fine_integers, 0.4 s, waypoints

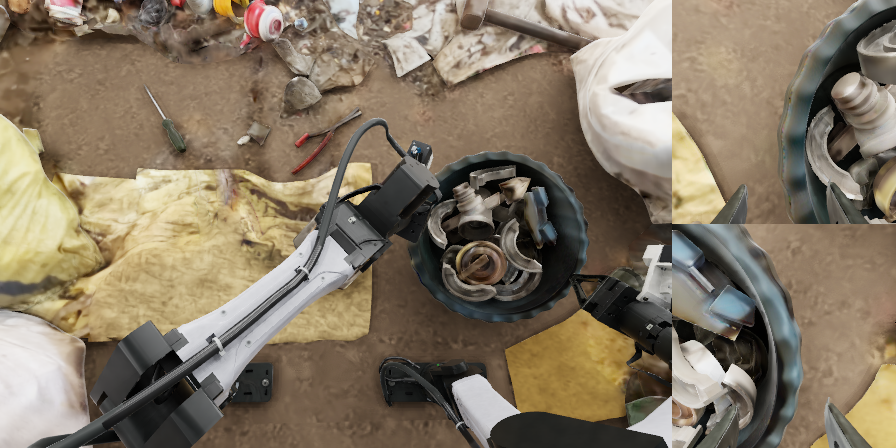R 175 -443 154, 54 0 -84, -38 -89 -24, 53. L 322 -149 143, 41 -52 -75, -49 -82 30, 49. Camera 141 -2 710, 25 -2 -97, 0 -100 2
17495,-44311,15442,-28184,6734,-8244,5325,32211,-14895,14349,25167,-5606,7533,4916

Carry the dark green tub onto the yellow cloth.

20044,-44652,10754,-28045,6833,-8268,5422,33860,-17761,9988,25296,-5680,7495,5014
